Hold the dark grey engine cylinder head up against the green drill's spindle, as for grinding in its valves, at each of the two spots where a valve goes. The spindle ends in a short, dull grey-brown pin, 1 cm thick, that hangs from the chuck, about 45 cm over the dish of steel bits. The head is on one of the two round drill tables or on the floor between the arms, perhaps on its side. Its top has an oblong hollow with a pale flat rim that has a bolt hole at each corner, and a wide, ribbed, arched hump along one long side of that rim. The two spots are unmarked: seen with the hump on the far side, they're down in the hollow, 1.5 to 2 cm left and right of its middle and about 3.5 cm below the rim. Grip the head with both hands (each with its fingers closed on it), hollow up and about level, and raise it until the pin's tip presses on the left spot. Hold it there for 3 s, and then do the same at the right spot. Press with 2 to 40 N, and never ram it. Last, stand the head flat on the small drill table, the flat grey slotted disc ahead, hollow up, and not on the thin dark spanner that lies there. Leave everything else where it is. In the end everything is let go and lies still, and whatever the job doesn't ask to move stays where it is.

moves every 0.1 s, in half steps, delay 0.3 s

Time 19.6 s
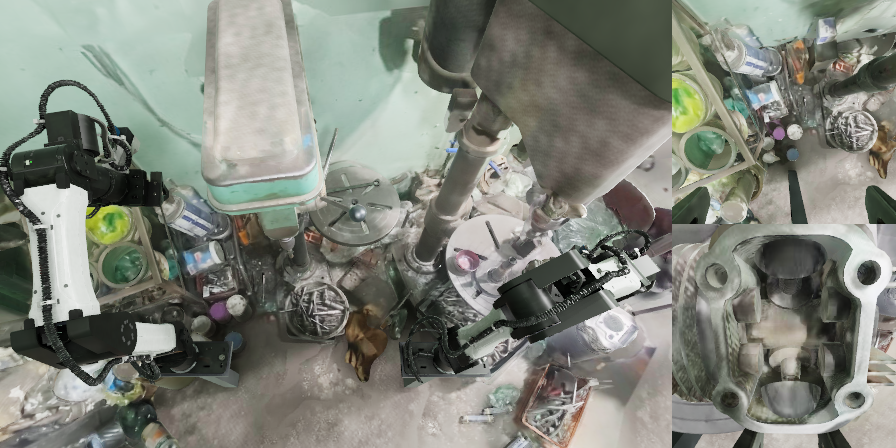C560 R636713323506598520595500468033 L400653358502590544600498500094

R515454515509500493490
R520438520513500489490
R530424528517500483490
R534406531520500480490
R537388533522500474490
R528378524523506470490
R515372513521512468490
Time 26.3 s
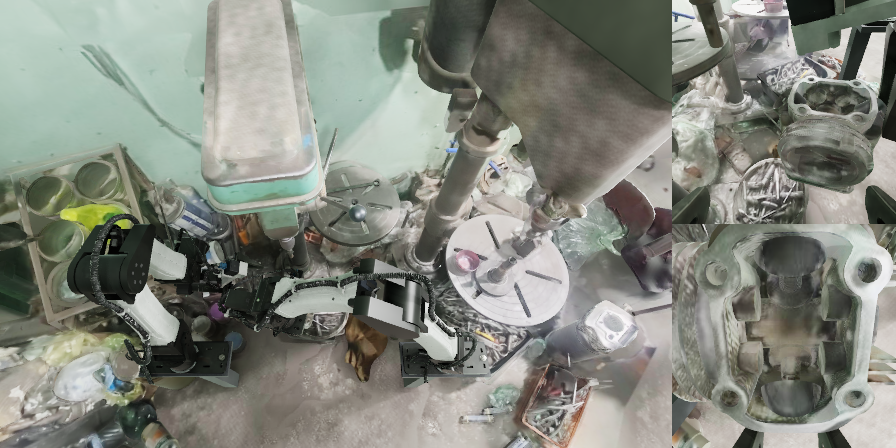C560 R472726312505599514597498477033 L453721334595531506506500400094

R506476521512500499490 L500502494
R506476521512500499490 L505504492494502500500
R506476521512500499490 L507508489494504500500
R506476521512500499490 L511512489496506498500
R507478519512500499490 L511514491
R503480514510500501490 L512512495502504498500
R501482510506500502490 L508508501
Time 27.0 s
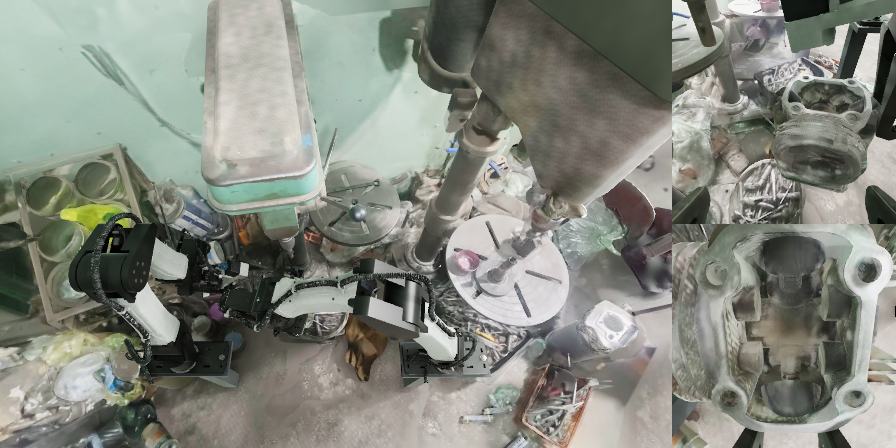C560 R472726312506599515597498477033 L454722333595531503504498400094

R499482508 L508508501502504498500
R500482506 L510508501502504498500
R500482506 L514510499502506498500
R500482506 L510504505506504498500
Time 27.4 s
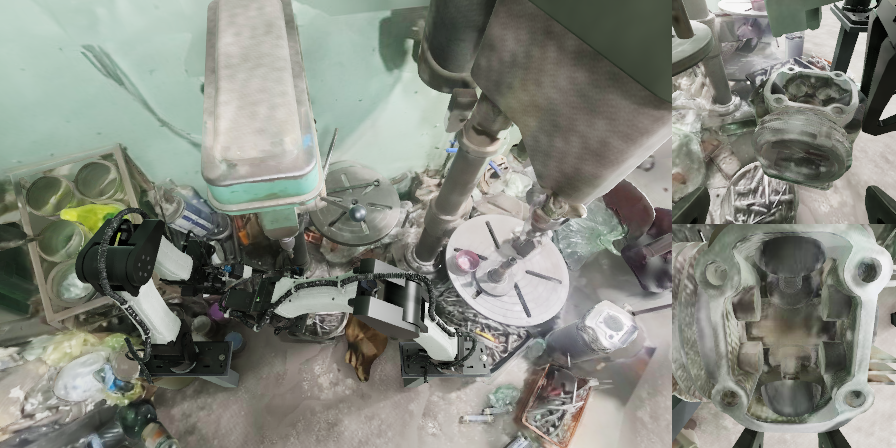C560 R473725313507598518597497477033 L456724331595530500501497400094

R500482506 L511504507506504498500
R498482506 L511502507506506500500
R500484506 L516504505504508500500
R500490506 L511502509504506500500
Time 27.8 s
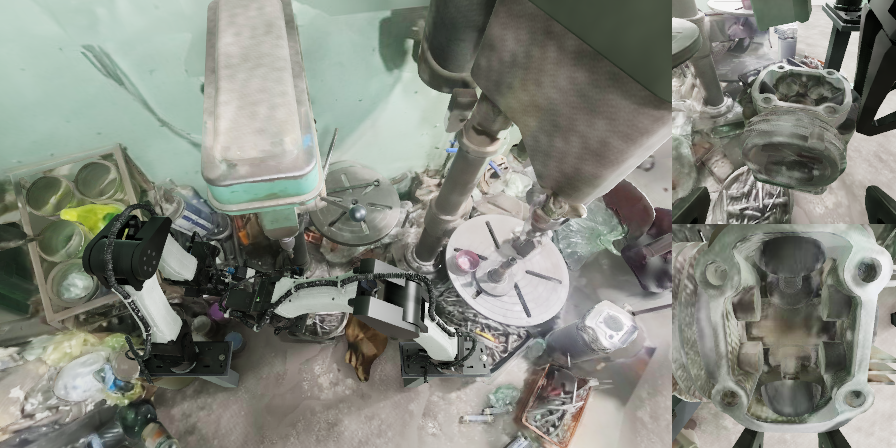C560 R473725313507598518597497477033 L457725330595530496498496400094

R500496504 L511504511504506500500
L513504509504506500500
L516506505504508500500
L511504507504506500500
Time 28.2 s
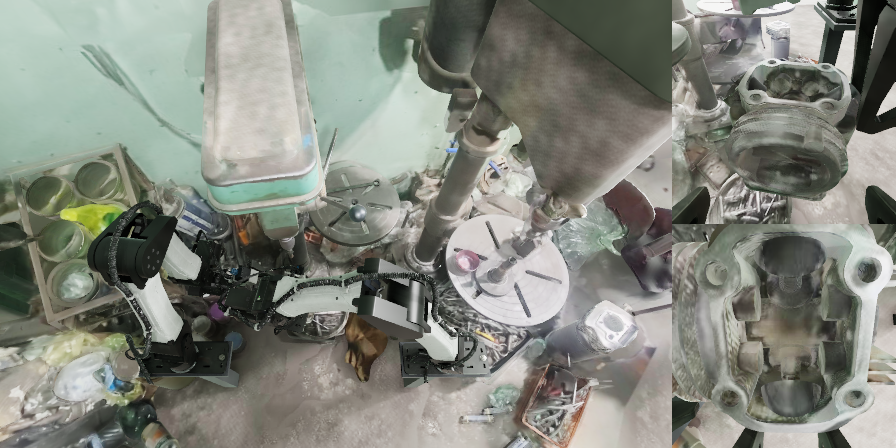C560 R473723314506598519597499477033 L460726329595530492493496400094

R500498504 L513504509504506500500
L513504511506506498500
L517506507504508500500
L513504509504504500500
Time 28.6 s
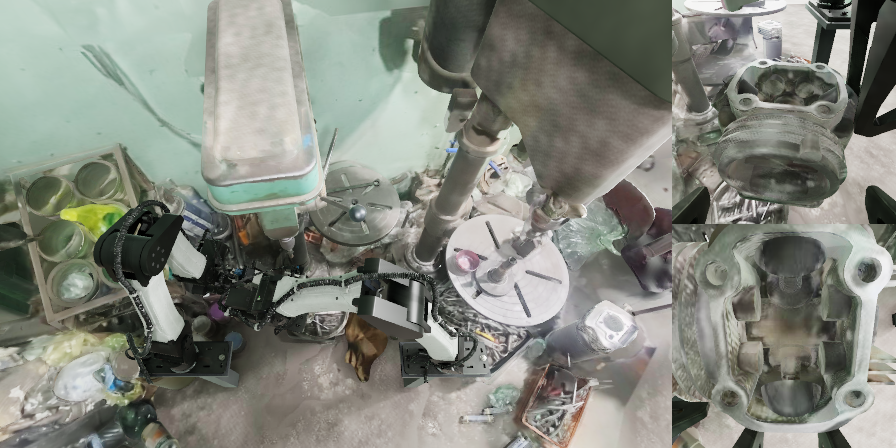C560 R473723314506598519597499477033 L462726328595530488488496401094

L513502511506506498500
L513504511506506498500
L517506509504508498500
L514504505504506500500
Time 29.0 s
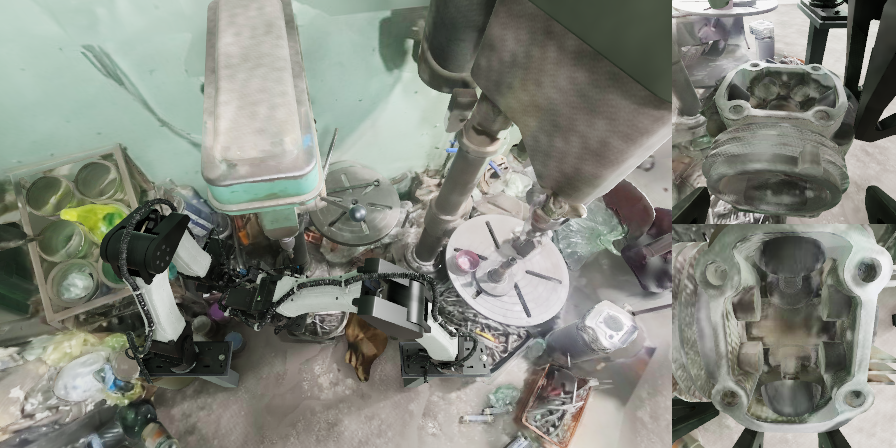C560 R473723314506598519597499477033 L464727327594530483484496401094

L514504505504506500500
L514504505504506498500
L513504509506504498500
L511504509504504498500
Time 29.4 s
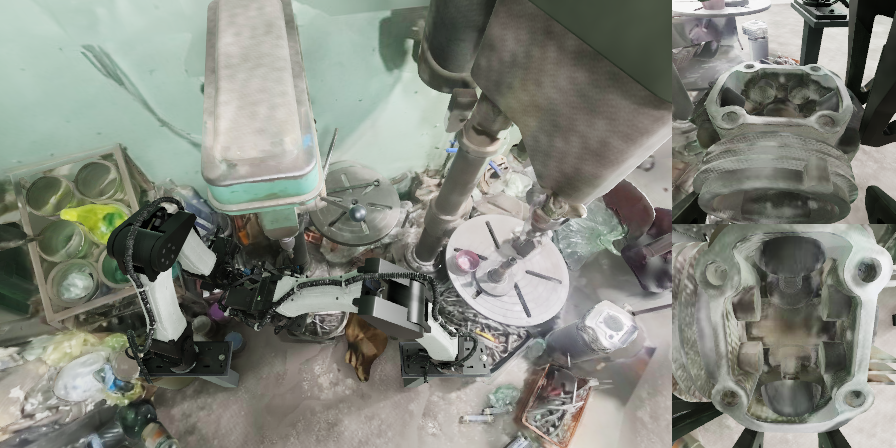C560 R473723314506598520597499477033 L466728327593530479480496402094

L509502511506502498500
L507502511
L505500510
L503500510
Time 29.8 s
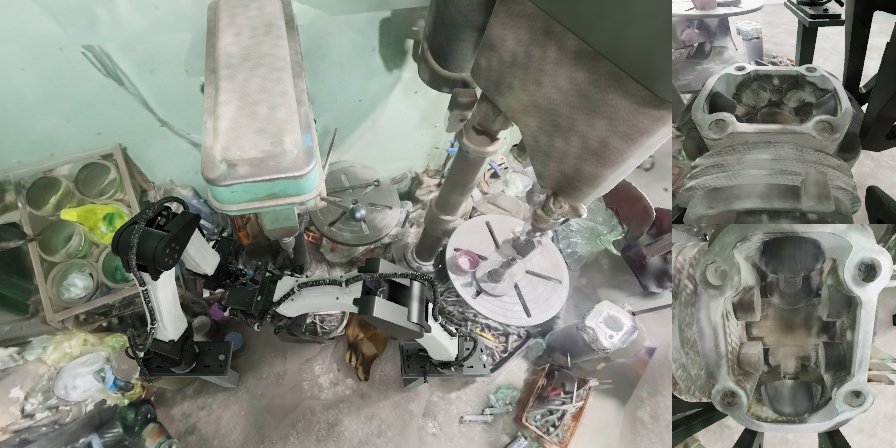C560 R473723314506598520597499477033 L467729327593530477477496403094

L503500510
L503500510
L503500510
L503500510
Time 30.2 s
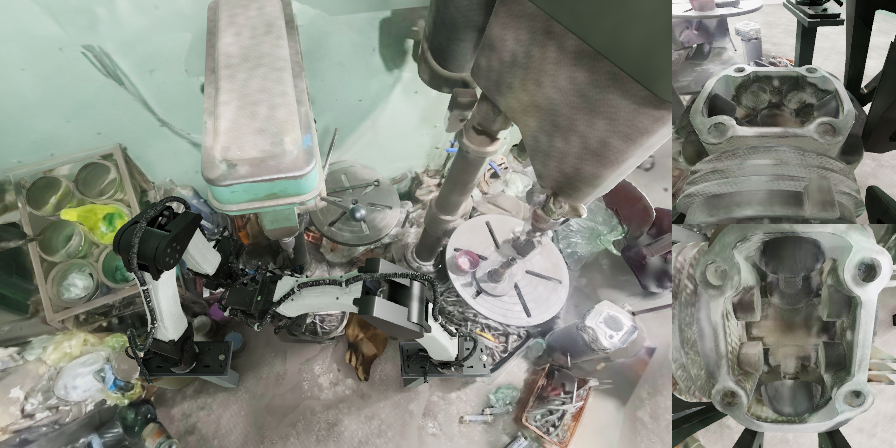C560 R473723314506598520597499477033 L468729327593529476476497403094

L503500510
L501500508
L502500506
L500502506
L500502504
hold
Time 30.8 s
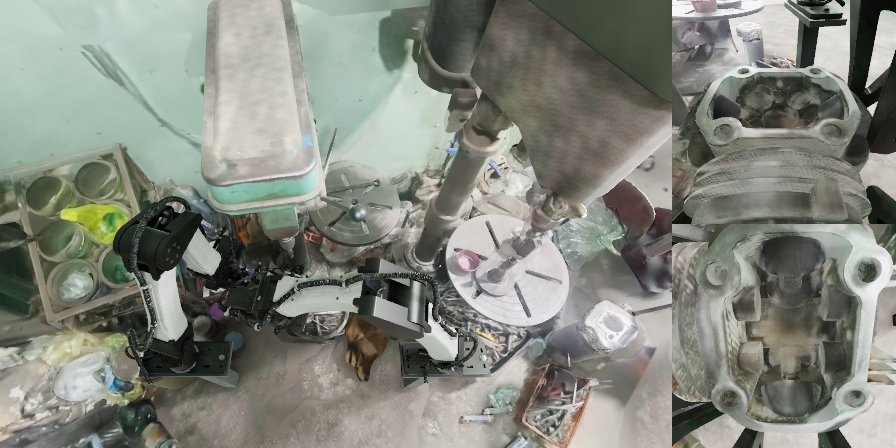C560 R473723314506598520597499477033 L468728327593529477477498403094

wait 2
L502490506
L503480510502498502500
L503480508
L504484506
L502490502
L500496500
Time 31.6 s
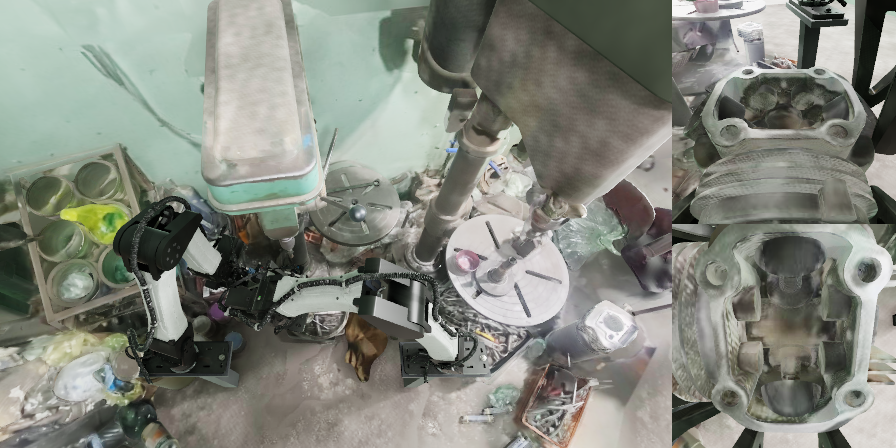C560 R473723314506598520597499477033 L468728328593529477477498403094

L498496500502500502460
L498498500502500502460
L498498500502500502475
L498498500502500502476
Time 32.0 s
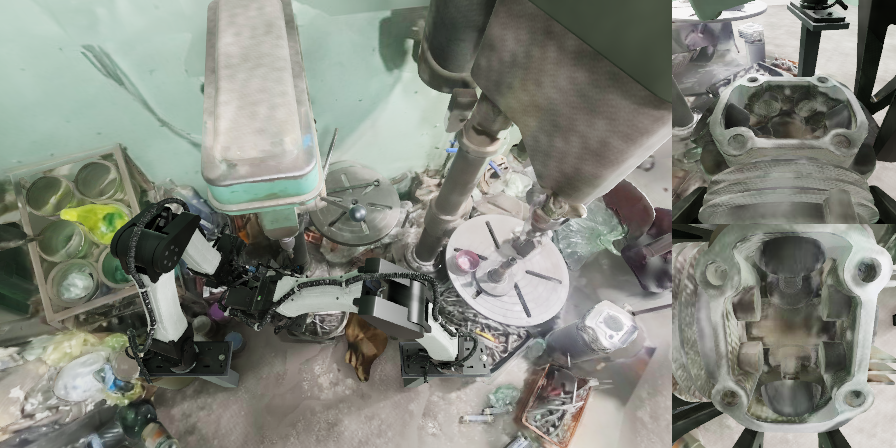C560 R473723314506598520597499477033 L469727328593529477477497403076

L498498500502500502476
L498498500502500502476
hold
hold
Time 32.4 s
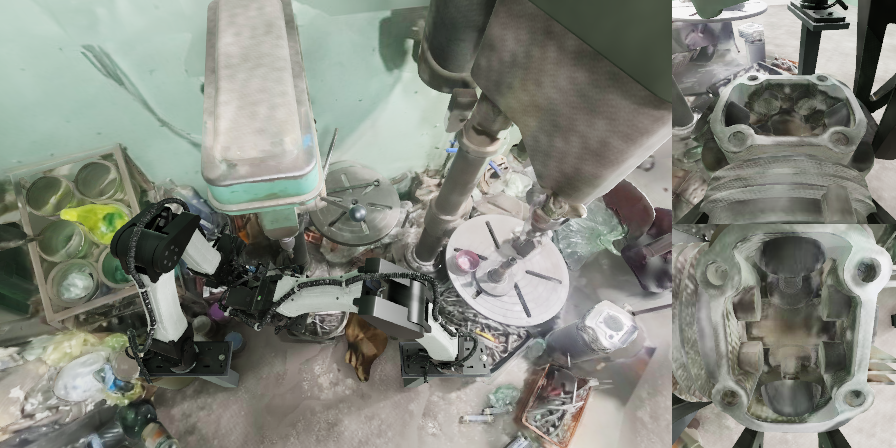C560 R473723314506598520597499477033 L469727328593529477477497403074

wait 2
R498500502504500500506 L500498500
R500500504508498499500 L500500502500498500490
R501500510516498495500 L500500506
R501500516525496494500 L497500510500494500490
R502500524533492493500 L497500518500492500490
R501502532541490491500 L494500524502488498490
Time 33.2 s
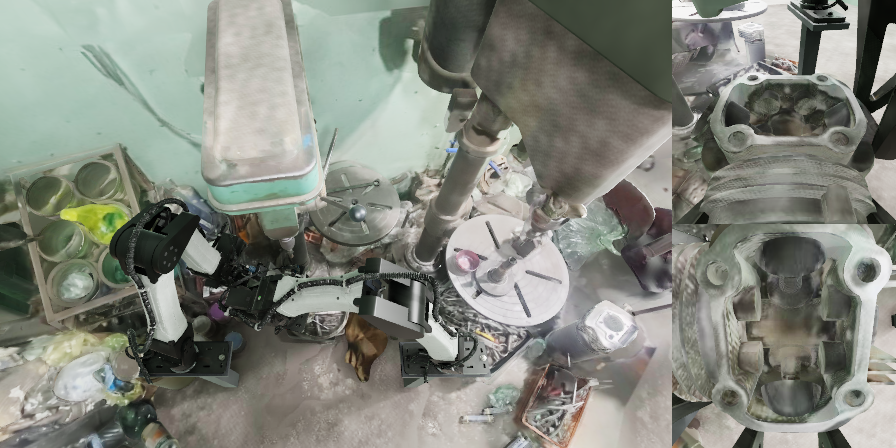C560 R473723314506598520597499477033 L469727328593529477477497403074

R501504538547488490500 L494500530506488498490
R499504542549486490500 L493498532508486499490
R498506546551484490500 L491500533508484501490
R498506548553482490500 L491500535510482501490
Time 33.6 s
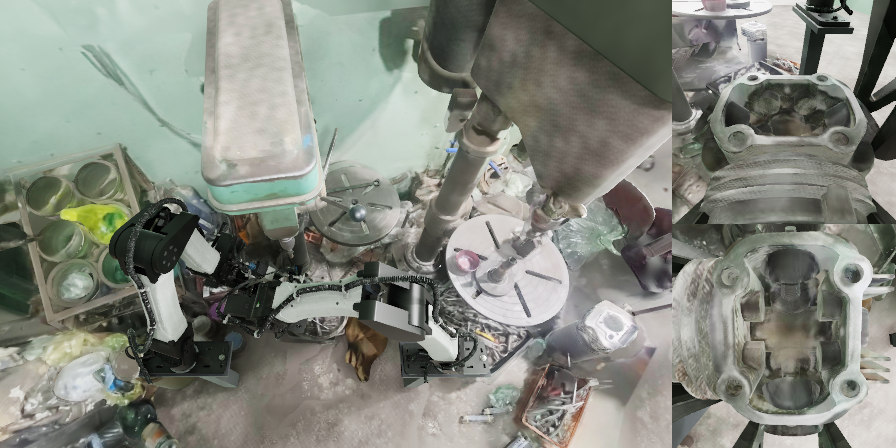C560 R474722316507594532598499480033 L468727330593529479480492402074

R498506550555480490500 L491500539510482501490
R498506552555480488500 L491498541510482501490
R498502554557478489500 L490496543510480501490
R498500554557478489500 L489496541508480501490
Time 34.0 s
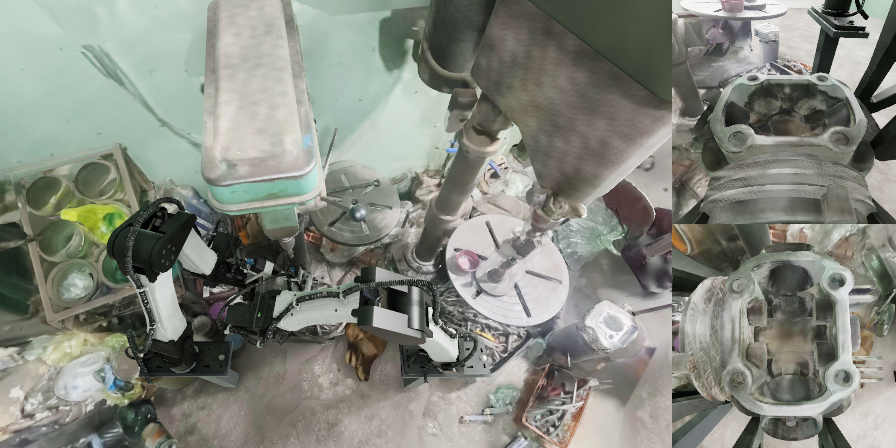C560 R474721321506586550599502485033 L467726333595529485487491401074

R496498554557478491500 L489496539506480500490
R496494554557478491500 L491494539504480498490
R496492550555480492500 L493492536504482496490
R494490546551482494500 L493490532504484494490
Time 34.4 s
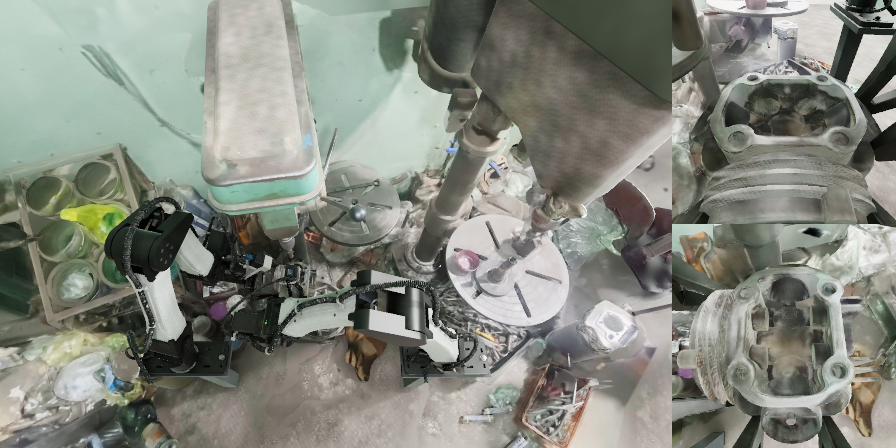C560 R474722328501572569600503495033 L466727339595531495497494400074

R495488542545484496500 L494488528504486494490
R495488538541488495500 L494490526502488494490
R493488536536490497500 L494490524503488492490
R493488534532490499500 L494490524503490492490
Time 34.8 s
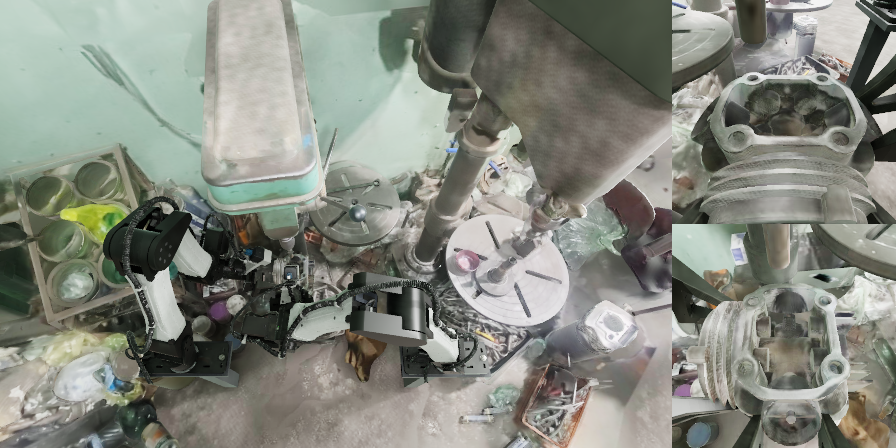C560 R474722333496559581600501504033 L465727344594533502504495400074

R493490532530492500500 L496492524504490494490
R494488530528492504500 L496492522504490494490
R494488528526494504500 L496490520504492494490
R492488525524496504500 L497492516503492492490
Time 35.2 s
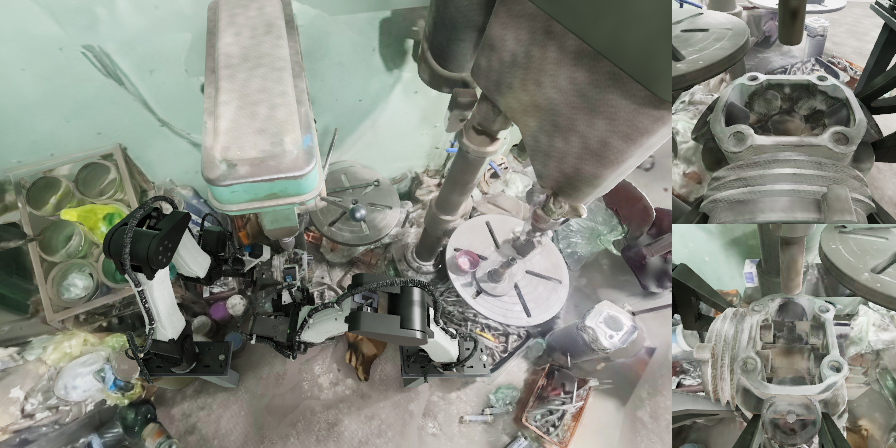C560 R474722336491548587599499511033 L464727346594533507509495401074

R492488521520498504500 L497492514505494492490
R493488517518498505500 L497492510504494494490
R491490513515500507490 L497494508504496494490
R491492511513502507490 L498494506504498494490
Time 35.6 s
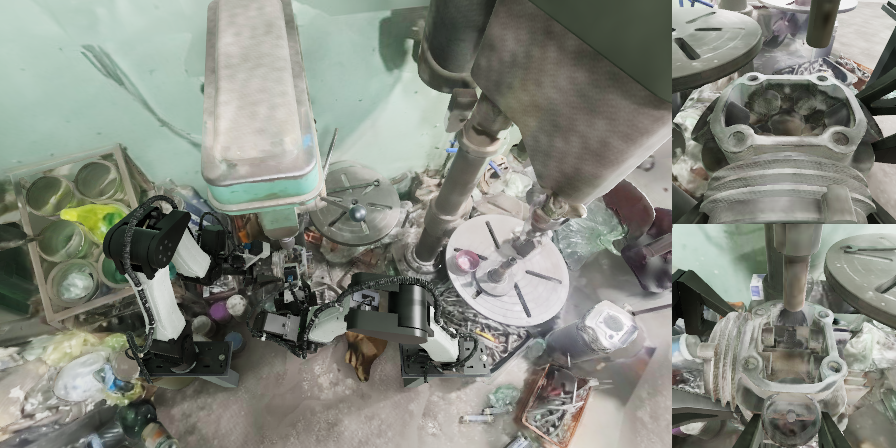C560 R474722339487541590599497516033 L464726349594533511513495401074

R491492509511504507490 L500494504504498494490
R491494507511504509490 L500496502504498496490
R491494507511504509490 L500496502504498496490
R491494507509504509490 L498496504504498496490
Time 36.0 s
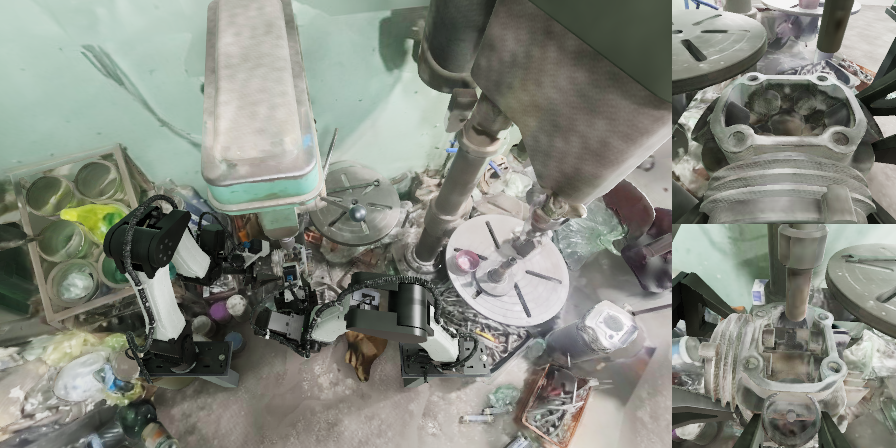C560 R474721340485539591598496517033 L464726350594532512514494401074

R493494509509504509490 L498496504504498496490
R493494507509504509490 L498498502
R491494507509504509490
R491494507509504509490
R491494507509504509490
R491494507509504509490 L500496502
R491494507509504509490
R491494507509504509490 L500496502
R493496507509504511490
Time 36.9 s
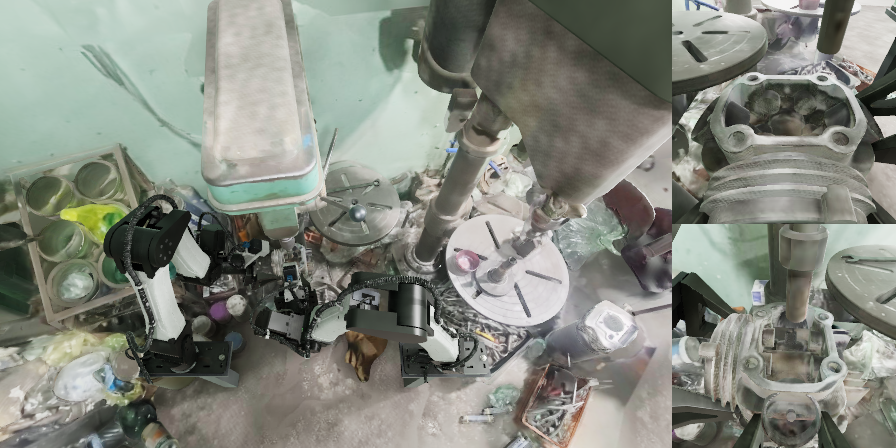C560 R474721340485538591598495518033 L464726350594532512515495401074

R492498505507504511490
R492498505505504510490
R492500505505504512490
R492500503505504512490
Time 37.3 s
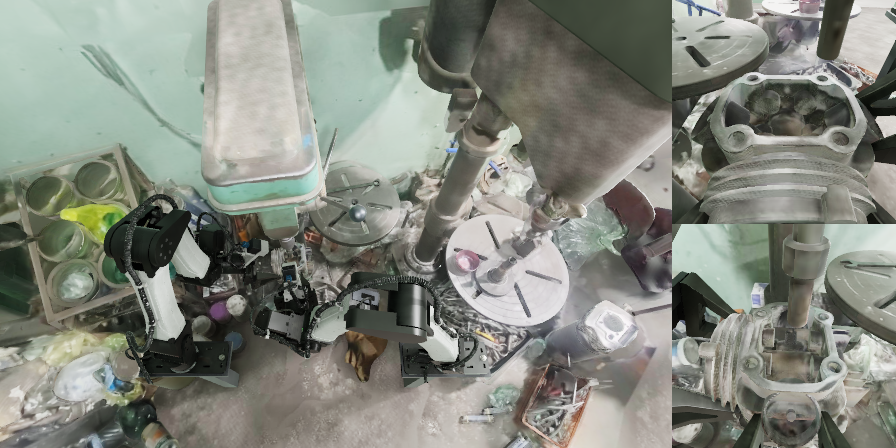C560 R474720341486537592598494518033 L464725350594531513515496401074

R492500503505504512490
R494500504505504512490
R494500505505504512490
R494500505505504512490
